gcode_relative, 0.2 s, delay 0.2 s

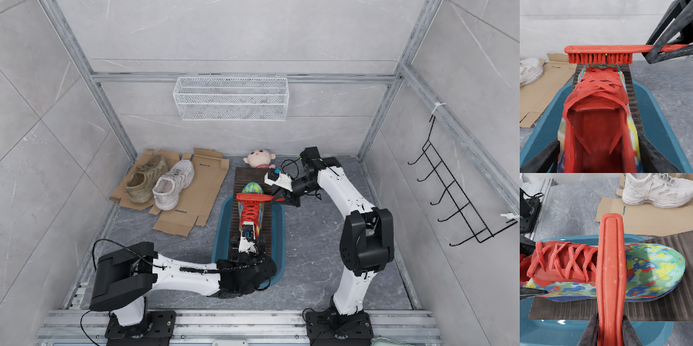R 345 -104 201, -1 77 -64, 99 -6 -9, 19. L 243 -25 155, 97 -4 -23, -4 -100 0, 63. Camera -129 -52 899, 65 -1 -76, 0 -100 1

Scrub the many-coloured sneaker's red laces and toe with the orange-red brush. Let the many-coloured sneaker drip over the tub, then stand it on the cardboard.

T1 G91 G1 X4.3 Y-0.4 Z-1.5 A0.2 B-0.3 C0.5 S0.0
T2 G91 G1 X0.0 Y0.0 Z0.0 A0.0 B0.0 C0.0 S21.9
